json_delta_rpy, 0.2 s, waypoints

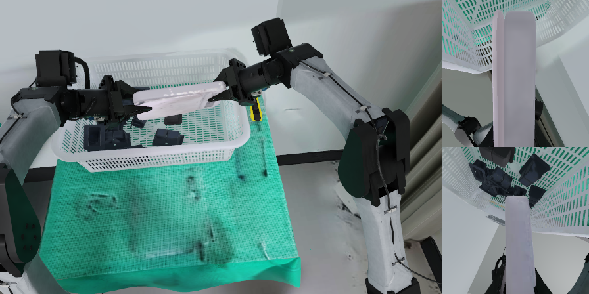R 474 10 217, 10 86 -50, -89 -15 -44, 24. L 435 160 244, 32 -87 -39, 89 13 43, 29. Camera -86 29 815, 56 -4 -83, -7 -100 0

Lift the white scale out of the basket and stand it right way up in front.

{"right": {"grip": 0.07}, "left": {"position": {"x": 0.8, "y": 0.1, "z": 3.2}, "rotation": {"roll": 0.2, "pitch": -0.9, "yaw": 0.0}, "grip": 0.06}}
